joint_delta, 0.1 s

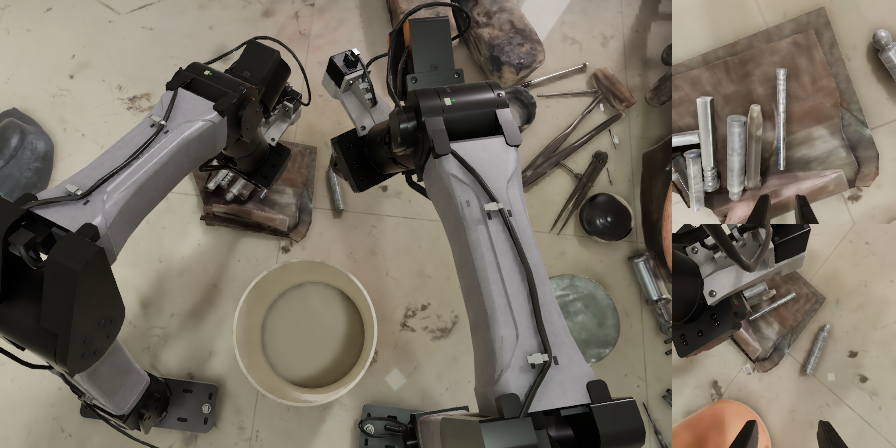R joints 15 97 91 -65 -22 -19, 347 -48 203, 18 45 -88, 63 -74 -25, 36. L joints -19 111 86 -61 1 5, 360 88 81, 6 -4 -100, -41 -91 1, 16. Camera 111 -59 749, 26 3 -97, 12 -99 0

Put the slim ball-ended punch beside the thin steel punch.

R500500500500500500499 L499484505496500499499
